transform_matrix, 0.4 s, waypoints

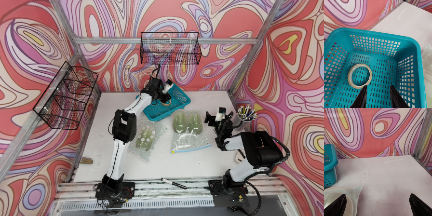R 406 -302 127, 99 -5 -16, -6 -100 -4, 90. L 541 0 154, 50 -58 -64, -75 -66 1, 31. Camera -141 67 862, 63 -2 -77, -3 -100 1
right matrix: 0.161 -0.059 0.985 0.406 -0.047 -0.998 -0.053 -0.302 0.986 -0.037 -0.163 0.127; gripper: 0.090
left matrix: 0.427 -0.750 0.505 0.541 -0.472 -0.661 -0.583 0.000 0.771 0.011 -0.636 0.154; gripper: 0.031

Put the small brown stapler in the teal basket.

right matrix: 0.161 -0.059 0.985 0.406 -0.047 -0.998 -0.052 -0.302 0.986 -0.038 -0.163 0.127
left matrix: 0.632 -0.433 0.643 0.443 -0.278 -0.901 -0.334 0.134 0.723 0.032 -0.690 0.192; gripper: 0.040
